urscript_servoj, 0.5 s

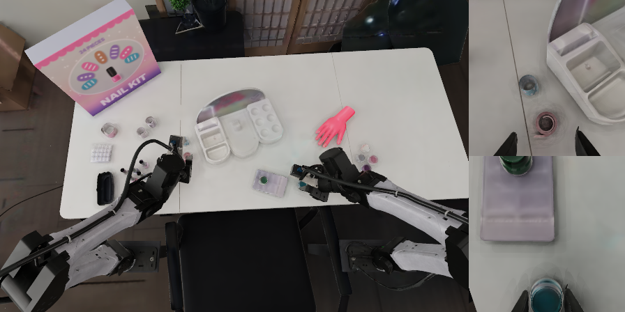R joints 36 88 40 -18 -16 -32, 232 -175 25, 17 46 -87, 95 -32 1, 29. L joints -39 79 35 0 -19 -18, 311 219 84, 74 -17 -65, -22 -97 -1, 47. Camera 51 46 898, 31 1 -95, 0 -100 -1
servoj([0.6280, 1.5361, 0.7065, -0.3136, -0.2720, -0.5564]) # right
rq_move(173) # right
servoj([-0.6835, 1.3865, 0.6075, 0.0036, -0.3373, -0.3080]) # left
rq_move(123) # left

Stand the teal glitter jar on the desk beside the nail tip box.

servoj([0.6231, 1.5362, 0.7007, -0.3136, -0.2893, -0.5619]) # right
rq_move(184) # right
